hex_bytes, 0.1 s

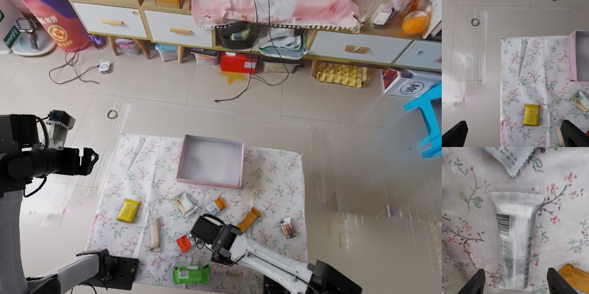R 28 874 32, 1 100 0, 25 0 97, 64. L -376 609 247, 5 87 48, 99 1 -12, 95. Camera 920, 1 91 41, 100 -2 0

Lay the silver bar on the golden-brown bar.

80380082080080080053E800800800800800800000
